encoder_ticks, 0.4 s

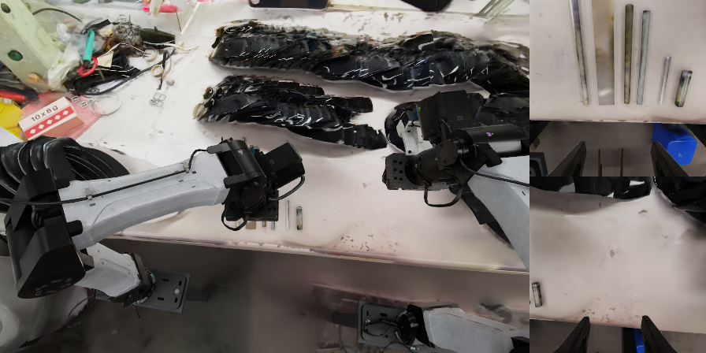R joints 14 81 70 -64 0 7, 284 -230 164, 24 6 -97, 13 -99 -3, 49. L joints -53 94 71 -63 -1 -60, 185 60 106, 5 -4 -100, 12 -99 5, 60. Camera -1 3 733, 40 7 -91, 15 -99 -1
2208,2967,2843,1315,2049,2123,49,1445,3114,2852,1330,2042,1365,60

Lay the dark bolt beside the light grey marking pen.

2208,2967,2843,1315,2049,2123,50,1522,2920,2720,1329,2037,1446,60
